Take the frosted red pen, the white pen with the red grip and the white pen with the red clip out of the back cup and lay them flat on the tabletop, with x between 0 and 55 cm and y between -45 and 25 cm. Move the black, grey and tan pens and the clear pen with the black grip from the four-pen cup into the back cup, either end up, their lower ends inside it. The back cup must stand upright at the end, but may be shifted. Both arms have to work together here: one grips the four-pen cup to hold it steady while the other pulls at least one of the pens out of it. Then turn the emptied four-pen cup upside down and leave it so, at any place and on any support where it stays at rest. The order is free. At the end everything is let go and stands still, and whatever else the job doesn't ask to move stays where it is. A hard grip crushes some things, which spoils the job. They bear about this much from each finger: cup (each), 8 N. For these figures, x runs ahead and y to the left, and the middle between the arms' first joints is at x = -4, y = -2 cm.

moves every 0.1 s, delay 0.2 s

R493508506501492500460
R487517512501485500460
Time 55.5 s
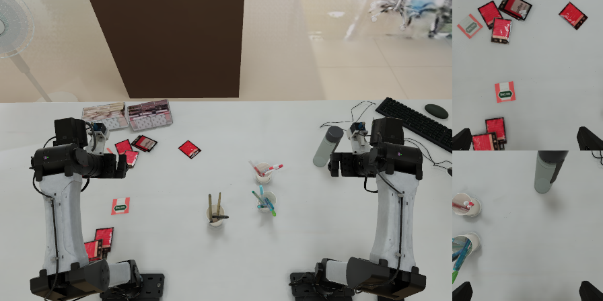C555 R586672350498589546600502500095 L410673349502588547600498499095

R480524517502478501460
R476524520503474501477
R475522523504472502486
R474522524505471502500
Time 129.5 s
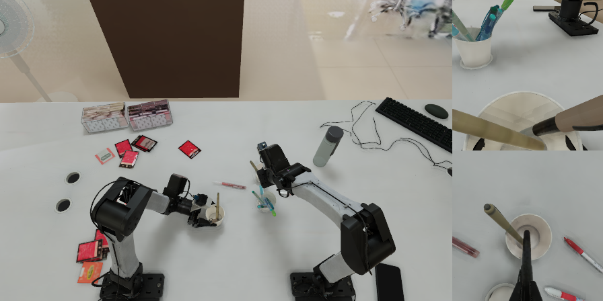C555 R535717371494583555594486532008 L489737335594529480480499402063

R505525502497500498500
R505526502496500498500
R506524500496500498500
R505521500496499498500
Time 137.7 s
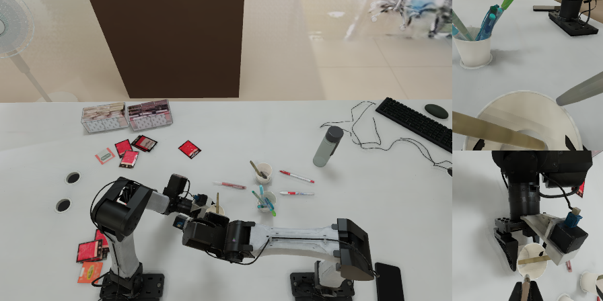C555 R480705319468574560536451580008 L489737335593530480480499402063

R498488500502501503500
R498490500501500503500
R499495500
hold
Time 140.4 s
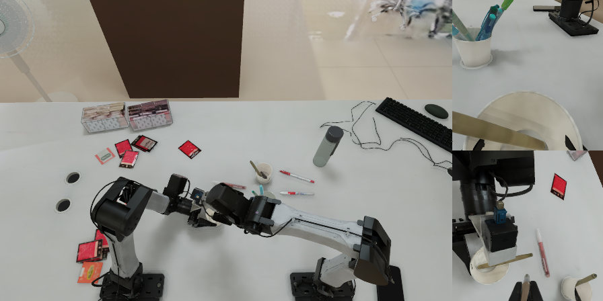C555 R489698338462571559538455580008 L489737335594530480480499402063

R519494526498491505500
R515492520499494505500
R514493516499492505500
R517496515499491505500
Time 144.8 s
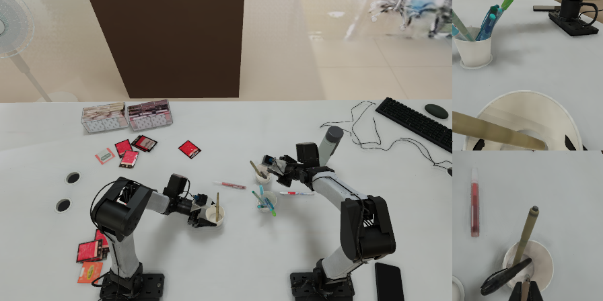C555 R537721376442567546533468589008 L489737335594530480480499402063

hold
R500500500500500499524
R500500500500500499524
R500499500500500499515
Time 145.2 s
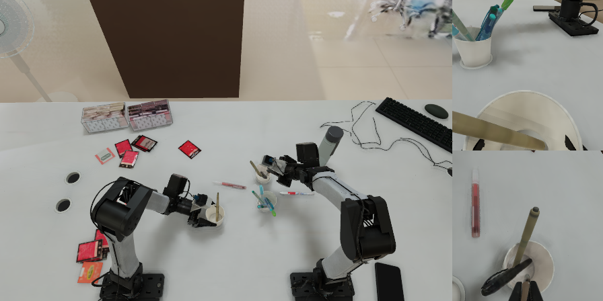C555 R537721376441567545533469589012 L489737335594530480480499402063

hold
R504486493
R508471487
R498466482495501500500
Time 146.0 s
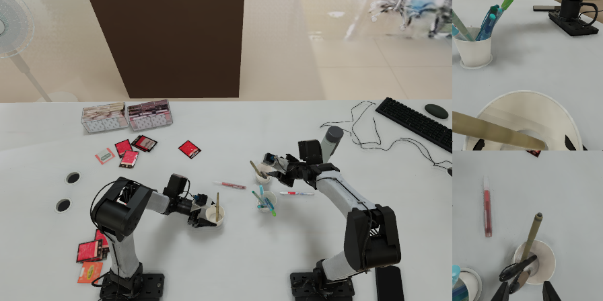C555 R535714372441570541533474591031 L489737335594530480480499402063

R466506481471510500500
R467508481470511499500
R467506481471511499500
R465503482472511499500
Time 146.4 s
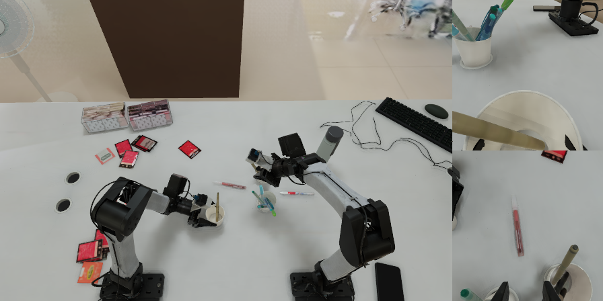C555 R522712366441577525535496594031 L489737335594530480480499402063

R465502481472510499500
R465503481471510499500
R464502480471510500500
R462502478470509500500
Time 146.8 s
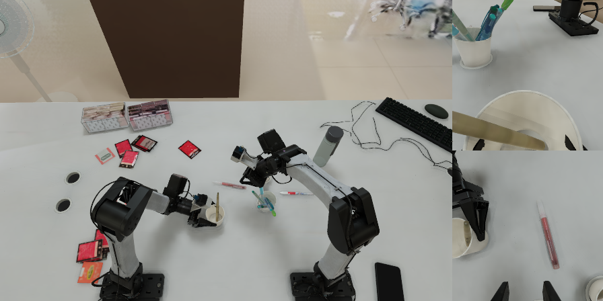C555 R510713361443582508541519589031 L489737335594530480480499402063

R461500477470509501500
R466501479474508501500
R473502480478507501500
R480510482485505500500
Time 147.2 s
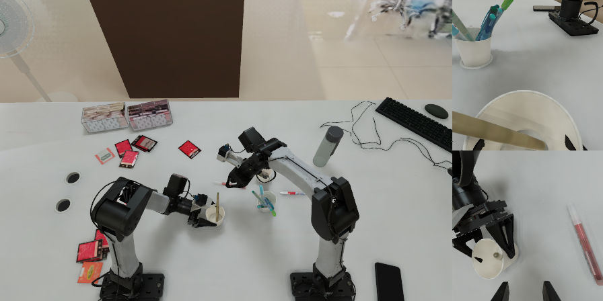C555 R497714357443582491547541578031 L489737335594530480480499402063

R484515485491503500500
R487516489495502500500
R489518490497501500500
R490516493
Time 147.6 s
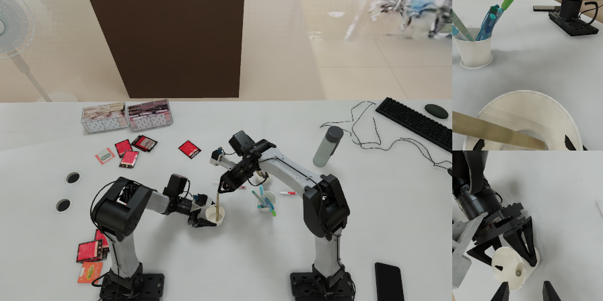C555 R492716352443580482550551570031 L489737335594530480480499402063

R490515495
R491513496
R492513496
R493514496
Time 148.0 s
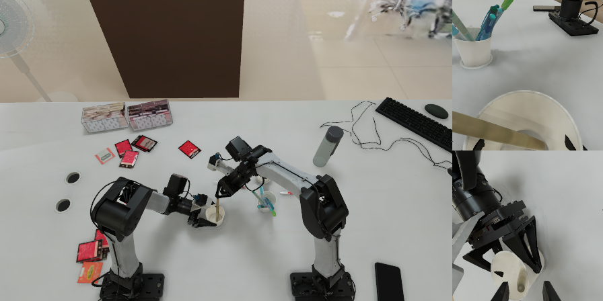C555 R490720349443580482551552569031 L489737335594530480480499402063

R494514495
R494514496
R496511497
R497509498
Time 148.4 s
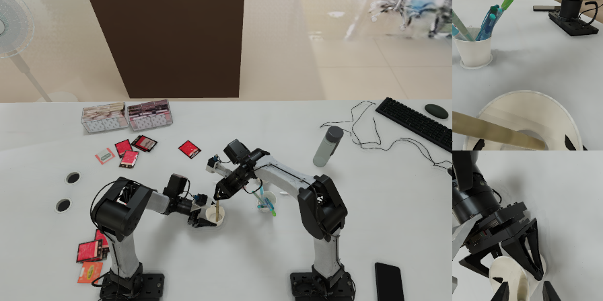C555 R488722348443580482550552569031 L489737335594530480480499402063

R498507498
R498507498
R498507497
R498507497
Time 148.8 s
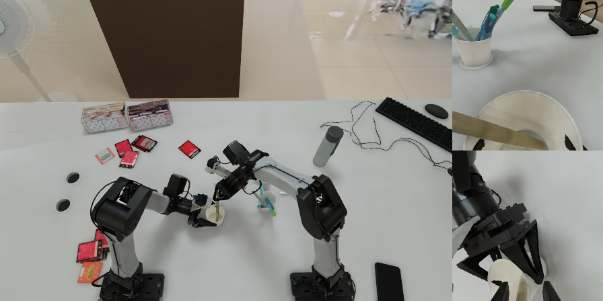C555 R487723348442580482550552569031 L489737335594530480480499402063

R499506497
R500504499
R501502500
hold
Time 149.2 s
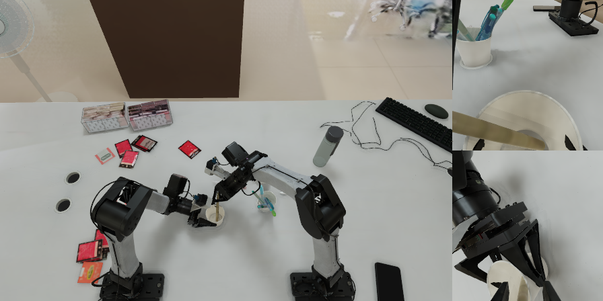C555 R487725348443580481551552569031 L489737335594530480480499402063

hold
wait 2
R499499500500500500474
R498497499500500500474
R498497498500500500489
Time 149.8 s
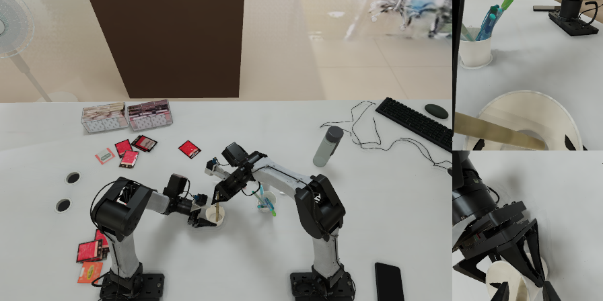C555 R487725347443580481551552568024 L489737335594530480480499402063

hold
R500498501
R500498501
R502490503500500499500
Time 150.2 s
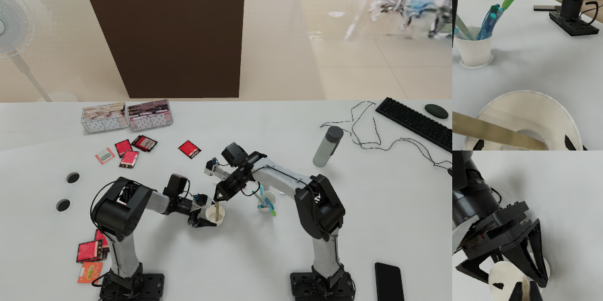C555 R487725347442579480551553568008 L489737335593530481480498402063

R504482506499500498500
R507466512498499498500
R508455517497499498500
R509449522497499499500
R511449524497499499500
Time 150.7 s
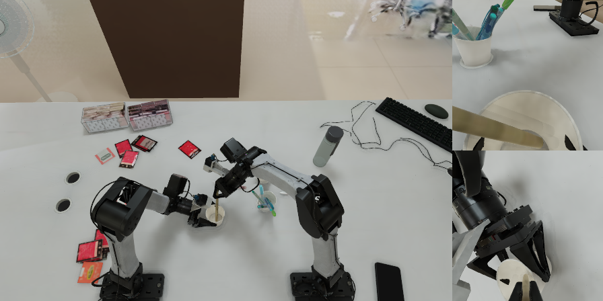C555 R486719349444580480551553568008 L489737335593530481480498402063

R512468512496499498500
R511486499495498498500
R510500490493498498500
R507502492495498499500
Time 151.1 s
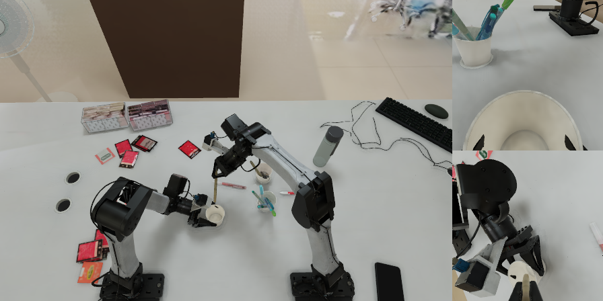C555 R486703359443580484552551569008 L489737335593530481480499402063

R503500497497498501500
R502499498
hold
R500497501
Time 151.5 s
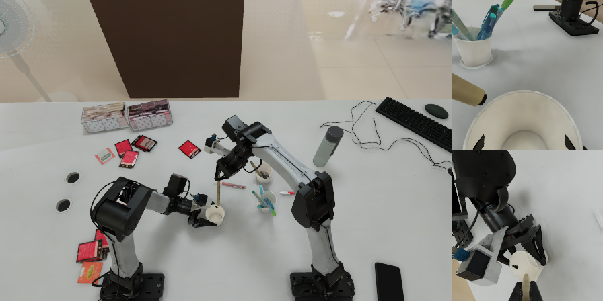C555 R488704357446581479553552567008 L489737335593530481480499402063

R500497501
R499497501
R499497501
R499498501
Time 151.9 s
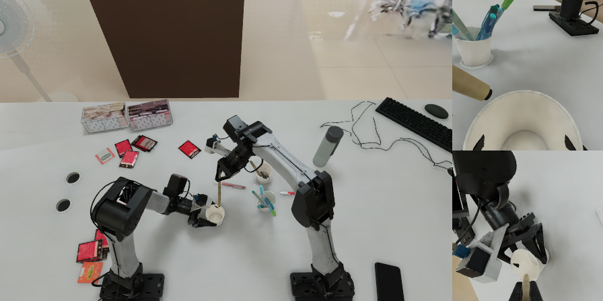C555 R488704356445580478551554567008 L489737335593530480480499402063

hold
hold
hold
R512494507505501500500
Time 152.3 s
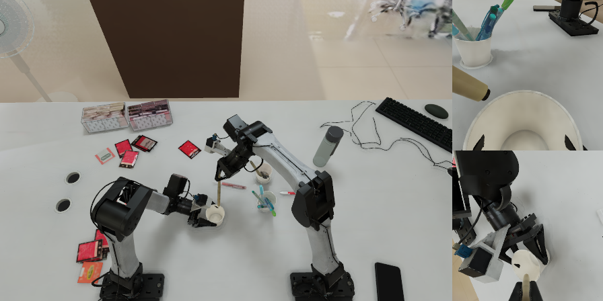C555 R488704356444580478551554567008 L489737335594530480480499402063

R524488514510501500500
R534482519514501501500
R540476519518501501500
R541469518521500501500
R538468516522499501500
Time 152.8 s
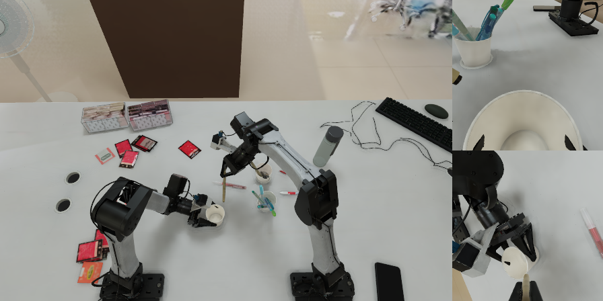C555 R494703361443581482552552568008 L489737335594530480480499402063

R538470517522499500500
R539475517521499500500
R539476518520500499500
R539477518521500499500
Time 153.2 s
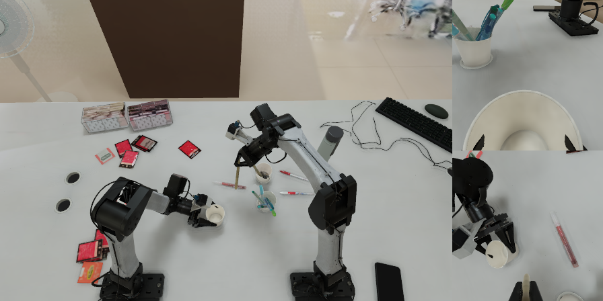C555 R506695368441581497551541576008 L489737335594530480480499402063

R539477519522500499500
R538479517521499500500
R537489518522499500500
R536500518523499500500
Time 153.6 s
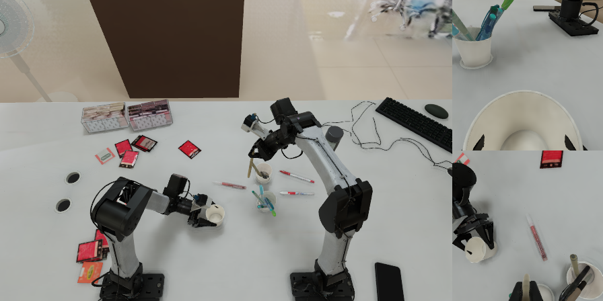C555 R518691374440579511552529580008 L489737335594530480480499402063

R531505516522499500500
R528508518523499501500
R525508521524498502500
R518504517521498502500
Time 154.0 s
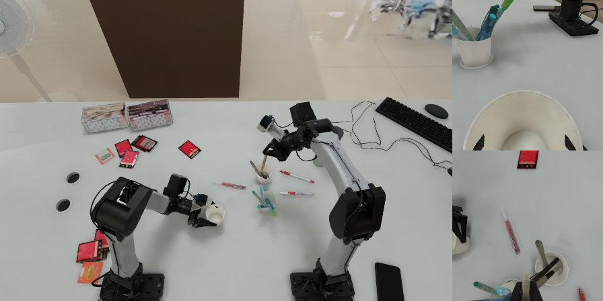C555 R531695379441577523554517583008 L489737335594530480480499402063

R508496514517498502500
R500489509514498501500
R497495506511498501500
R497507504508499501500
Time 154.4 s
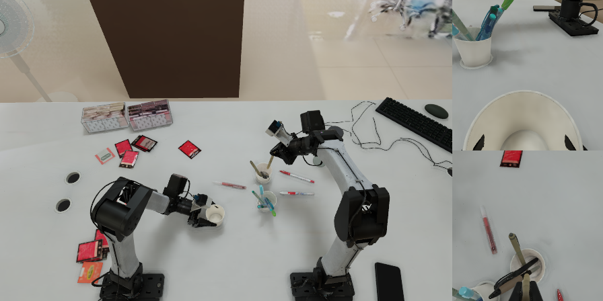C555 R538701384440573532554507584008 L489737335594530480480499402063

R497516503506499501500
R497521505506499501500
R497521507506499501500
R498521508505500501500
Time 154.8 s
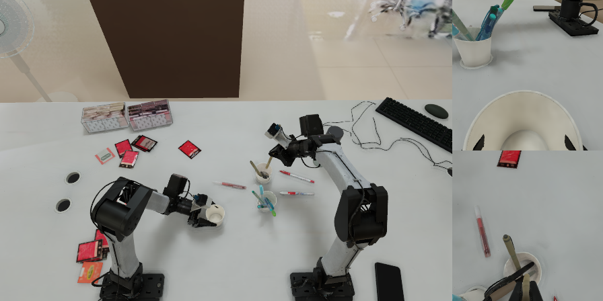C555 R537706385439572534553504585008 L489737335594530480480499402063

R498520508504500501500
R498514506
R499511504
R499510503
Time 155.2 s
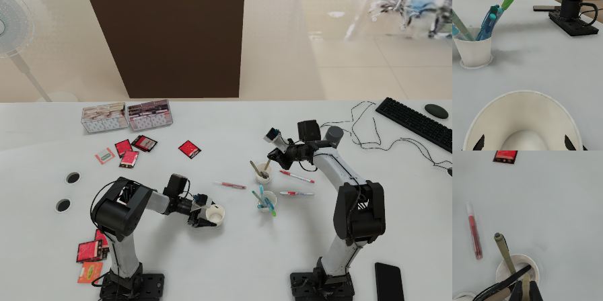C555 R537712386439571536552502585008 L489737335594530480480499402063

R499512502
R499514502
R499514501
R499513501
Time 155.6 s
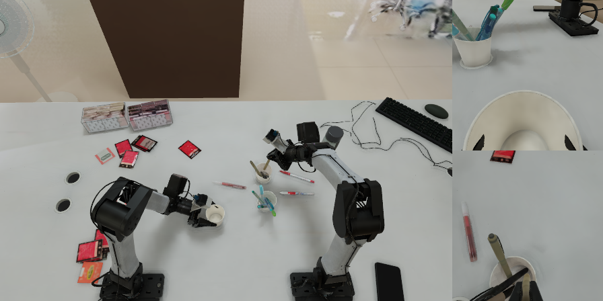C555 R537715387439570537552501585008 L489737335594530480480499402063

R499512501
R499509500
R499506500
R500504499
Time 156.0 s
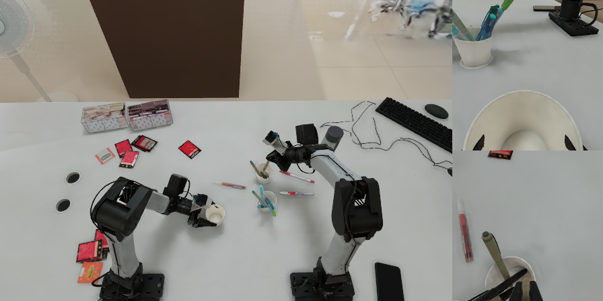C555 R537718388439570537552501585008 L489737335594530480480499402063

R500504498
R500504498
R500504498
R500503499
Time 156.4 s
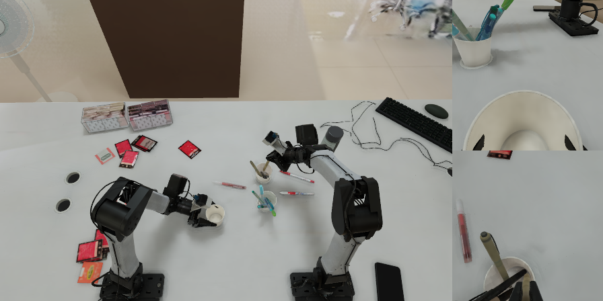C555 R537718388439570537552500585008 L489737335594530480480499402063

hold
hold
hold
hold
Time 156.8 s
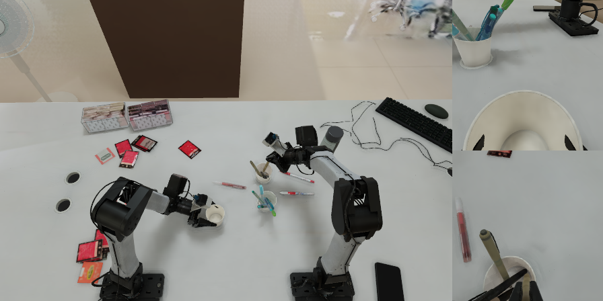C555 R537719388438569537552500585008 L489737335594530480480499402063

hold
R500499499499500500522 L500487501
R500499499500500500522 L501474501
R500499499500500500514 L504460505501495502500
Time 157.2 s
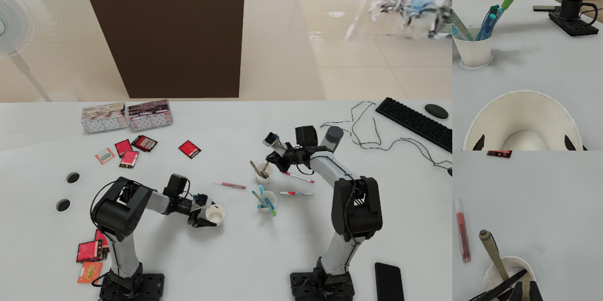C555 R537719388438569537552500585012 L489737335593530480480498402063

L507451511502491504500
L506463511501491505500
R505484496 L508469514498487509500
R511469492 L509472517496483512500
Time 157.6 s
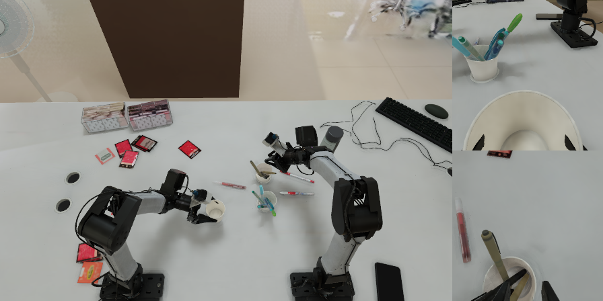C555 R537719388438569537552500585029 L490725336594530484483501402063

R510454491498504502500 L507478515482479512500
R506439494500507504500 L503485514468476509500
R500437494500508506500 L499497512458476507500
R490456482497511508500 L499502509452475507500
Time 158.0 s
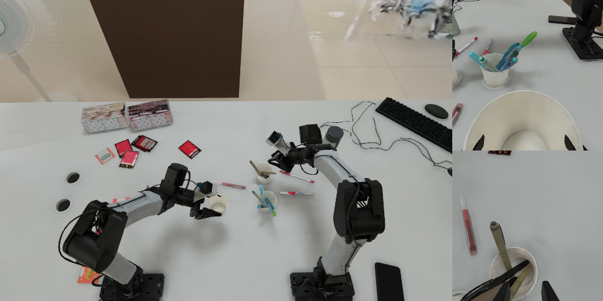C555 R539715386439570536554504584029 L493717338593536492495492400063

R482475470493513509500 L500501507450475506500
R477488463492514510500 L500500507451476505500
R473493463493514509500 L500499508451476504500
R475492469495516508500 L500498508452476504500
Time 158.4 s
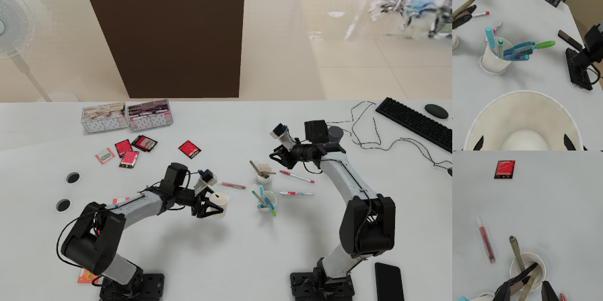C555 R537703380438567540561510578029 L493717338592538495516449416063

R477491473497517508500 L500498507452476504500
R485490485499515506500 L500498507464481503500
R485490485499516506500 L500498507464481503500
R484491483499517507500 L500498507462480504500
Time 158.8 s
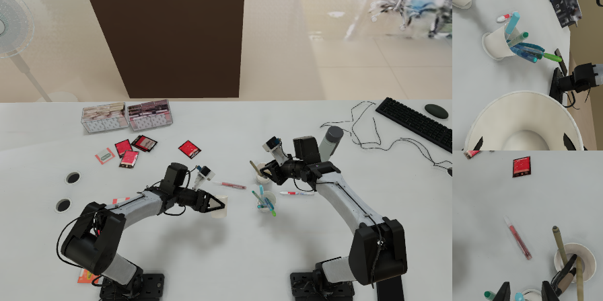C555 R528703366436566540567522570029 L493717338592538495532418453063

R479493474498517508500 L500498507458479504500
R485490483500514506500 L500498507467483503500
R486488487500516507500 L500498507466482503500
R484490485500518507500 L501497507463481503500
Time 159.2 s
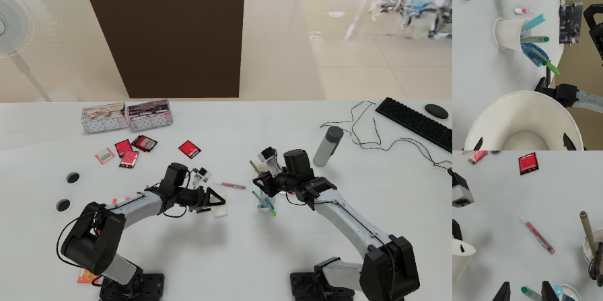C555 R522704355437565543573530562029 L493717338592539495538408493063

R480493475498518508500 L501497507458479504500
R486491483500516507500 L500497507467482503500
R489489488500518508500 L500497507466482503500
R487490485500520508500 L500497508463480503500
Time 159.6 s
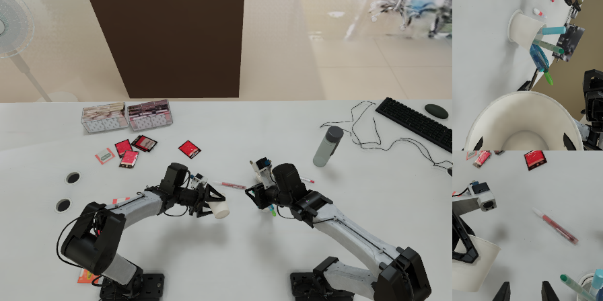C555 R515705345438564545576536554029 L493717338592539495538414534063

R483492479499519509500 L501497508460479503500
R487490485500517508500 L501497507468482503500
R492489493501518508500 L501497508480487502500
R494489496501518507500 L501497508490492502500
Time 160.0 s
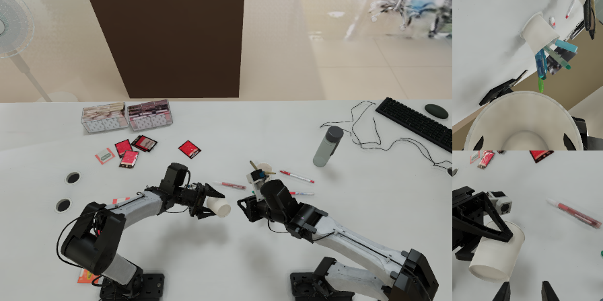C555 R508705335439564547579542545029 L493717338592539495532434568063

R493489493502516507500 L501497508497494501500
R495489495502514507500 L501497508500496501500
R497490499502513506500 L501497508502496501500
R499490501503512505500 L501497507503497501500
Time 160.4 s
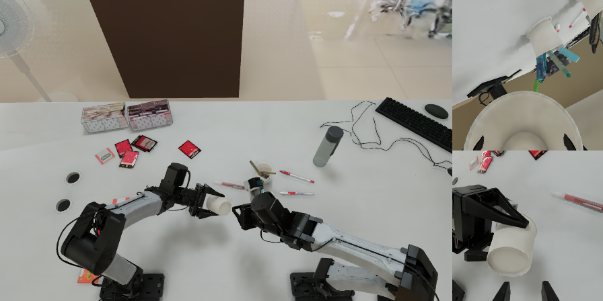C555 R504705330441563551581547535029 L493717338592539495528445579063

R499491501503510505500 L501496507503497501500
R498491500503509504500 L501496505503498500500
R498492501503509504500 L501495504
R497492500503508504500 L501495502
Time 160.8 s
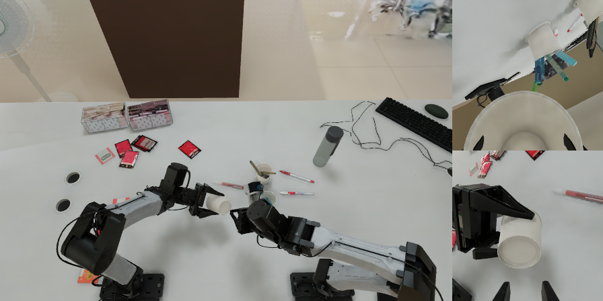C555 R503705327443562554582550530029 L492717339591541497527446580063

R498492502503508503500 L501496501
R500493505503507502500 L501497500
R501493506503506502500
R501492507504505501500
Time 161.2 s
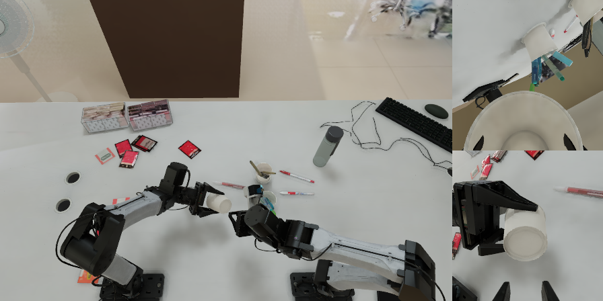C555 R502704325443561555581552527029 L493717340591541499526444579063

R501492506504505501500
R501492506504504501500
R500493505503504501500
R499493504503502501500
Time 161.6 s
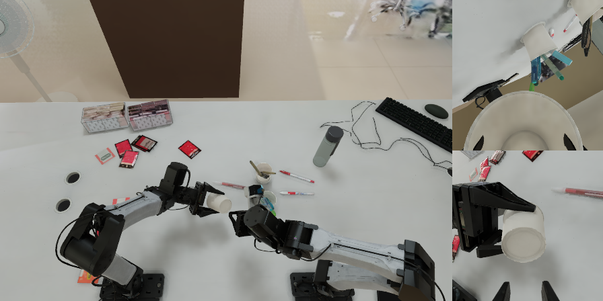C555 R502704326444561557582552525029 L493716340591540499526444579063

R498494503
R497493502
R497494501
R498496500
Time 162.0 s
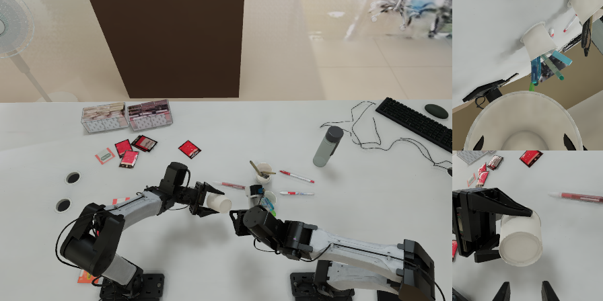C555 R503704327446560559583551524029 L493716340591540499526444579063

R499498500
hold
hold
R496504504500500500540
